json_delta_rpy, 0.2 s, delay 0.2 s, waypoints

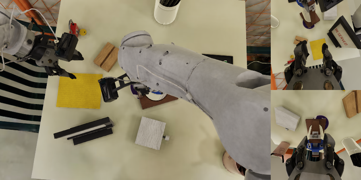R 414 -23 158, -1 0 -100, 94 35 -1, 53. L 438 181 215, -13 -68 -72, -98 19 -1, 47. Camera 215 -20 915, 23 2 -97, 7 -100 0

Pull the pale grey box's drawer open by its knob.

{"right": {"position": {"x": -0.3, "y": -0.7, "z": 12.3}, "rotation": {"roll": 0.3, "pitch": 0.1, "yaw": 0.8}, "grip": 0.47}, "left": {"position": {"x": -0.3, "y": -0.4, "z": 0.8}, "rotation": {"roll": -0.2, "pitch": 0.2, "yaw": -0.1}}}
